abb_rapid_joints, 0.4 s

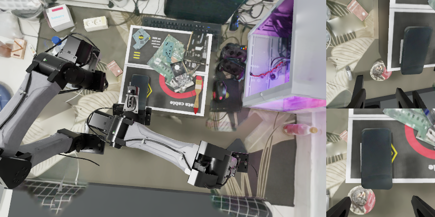R joints 78 119 97 -61 30 76, 170 83 307, 50 -2 -86, 0 -100 2, 91. L joints -15 79 63 -67 9 -15, 239 222 344, 8 -17 -98, -2 -99 17, 45. Camera 105 -25 1028, 10 0 -99, 13 -99 1
T_ROB_R: MoveAbsJ [77.6,118.9,96.7,-61.2,30.4,75.5], vmax, fine, tool0;
T_ROB_R: g_MoveTo 90.7;
T_ROB_L: MoveAbsJ [-15.4,79.0,63.3,-66.6,9.2,-15.2], vmax, fine, tool0;
T_ROB_L: g_MoveTo 45.3;

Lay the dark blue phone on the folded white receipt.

T_ROB_R: MoveAbsJ [77.5,116.6,98.1,-64.5,29.2,75.5], vmax, fine, tool0;
T_ROB_R: g_MoveTo 92.0;
T_ROB_L: g_MoveTo 46.3;
